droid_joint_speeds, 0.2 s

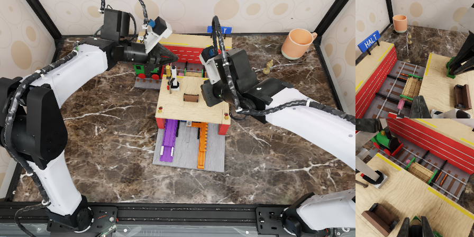R joints 35 91 64 -18 4 4, 370 -69 157, 61 33 -72, 48 -88 0, 15. L joints -15 115 91 -20 55 35, 447 36 196, 17 -90 -40, -98 -21 6, 0. Camera -3 5 702, 43 3 -90, 1 -100 -3

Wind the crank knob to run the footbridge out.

[-0.06, 0.06, 0.05, 0.01, -0.04, -0.05, 0.87, 0.00, -0.04, 0.02, -0.04, -0.01, 0.00, 1.00]
